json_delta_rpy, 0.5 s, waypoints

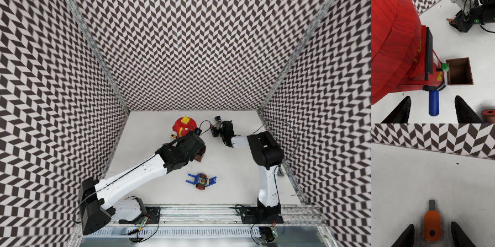R 546 -145 19, 81 30 -51, 35 -94 0, 48. L 284 54 217, 70 -17 -69, -46 -85 -26, 57. Camera -44 66 797, 63 1 -78, 0 -100 -1

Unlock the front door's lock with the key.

{"right": {"position": {"x": 2.0, "y": 0.0, "z": -6.0}, "rotation": {"roll": 0.4, "pitch": 0.6, "yaw": 0.4}}, "left": {"position": {"x": -0.2, "y": -0.2, "z": -0.7}, "rotation": {"roll": 0.0, "pitch": 0.0, "yaw": -0.2}, "grip": 0.63}}
